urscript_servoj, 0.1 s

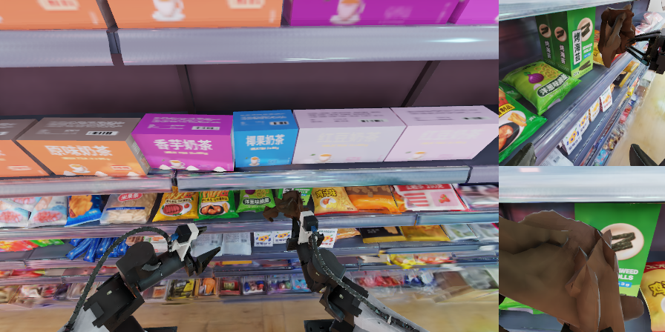R joints 46 44 21 22 41 0, 274 -183 161, 100 9 -1, 9 -100 1, 14. L joints -40 43 31 1 15 3, 211 80 160, 57 -80 -19, -82 -58 0, 75. Camera -42 -26 731, 69 -3 -73, -4 -100 0
servoj([0.8088, 0.7686, 0.3744, 0.3813, 0.7186, -0.0026]) # right
rq_move(216) # right
servoj([-0.6898, 0.7458, 0.5359, 0.0143, 0.2659, 0.0465]) # left
rq_move(51) # left

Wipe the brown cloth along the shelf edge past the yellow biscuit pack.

servoj([0.8138, 0.7641, 0.3954, 0.3441, 0.7926, -0.0032]) # right
rq_move(231) # right
servoj([-0.6898, 0.7458, 0.5353, 0.0152, 0.2659, 0.0465]) # left
rq_move(50) # left
